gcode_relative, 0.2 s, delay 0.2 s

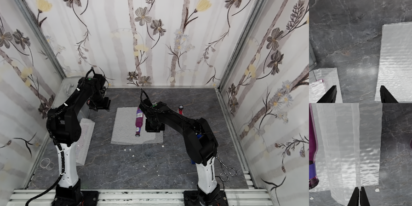R 333 -69 78, 17 -1 -99, -2 -100 1, 5. L 455 247 109, 10 0 -99, -1 -100 0, 66. Camera -125 -56 883, 63 -1 -77, 0 -100 1

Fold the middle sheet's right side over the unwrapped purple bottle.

T1 G91 G1 X1.2 Y20.1 Z4.6 A0.1 B-0.3 C0.0 S0.0
T2 G91 G1 X0.0 Y0.0 Z0.0 A0.0 B0.0 C0.0 S65.7
